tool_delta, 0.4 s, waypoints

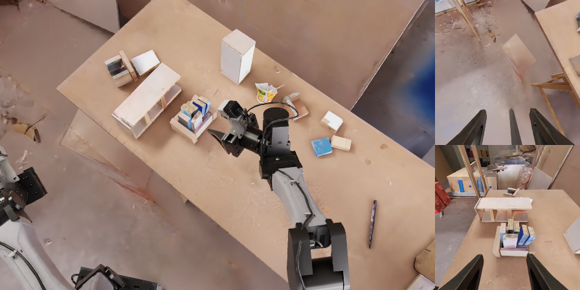R 3 896 402, -77 35 54, 58 3 81, 57. L -452 855 231, -27 83 49, 88 0 48, 57. Camera 1060, 0 93 36, 100 0 0

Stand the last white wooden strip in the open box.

done
